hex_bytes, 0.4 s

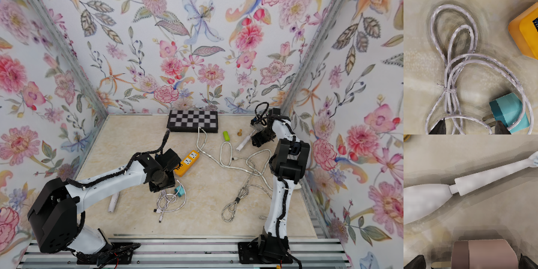R 338 778 588, -9 96 28, 86 -6 51, 78. L -156 724 302, 2 98 19, 96 -7 28, 42. Camera 796, 0 77 63, 100 -1 0

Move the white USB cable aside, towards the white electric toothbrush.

7B07824838647A38260008078068037F28077FB8BB
